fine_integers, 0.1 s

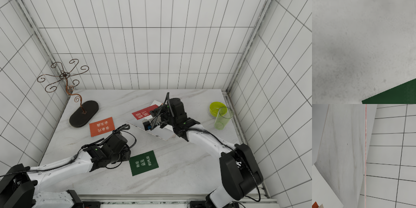R 394 -32 206, 61 67 -43, 42 18 89, 1. L 241 110 67, 47 -22 -85, 1 -97 26, 52. Camera -116 -53 876, 65 0 -76, 0 -100 0
39358,-3192,20633,10841,21778,14883,59,24084,11049,6711,28038,1056,7033,5237

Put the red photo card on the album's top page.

41891,-4716,18342,10627,21929,14856,0,26102,9558,8250,28102,2588,9278,5922
